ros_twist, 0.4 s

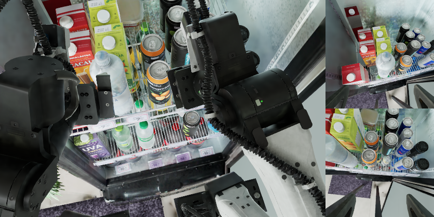R 227 -138 701, 59 1 -81, 8 -100 5, 74. L 240 74 753, 77 -19 -61, -22 -98 2, 94. Camera -17 -15 1210, 35 -8 -93, -23 -97 0

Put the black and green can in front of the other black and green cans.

right_twist: {linear: {x: 0.014, y: -0.039, z: 0.106}, angular: {x: 0.03, y: -0.24, z: -0.07}}
right_gripper: {position: 0.075}
left_twist: {linear: {x: -0.002, y: -0.051, z: -0.106}, angular: {x: 0.03, y: 0.06, z: -0.13}}
left_gripper: {position: 0.094}
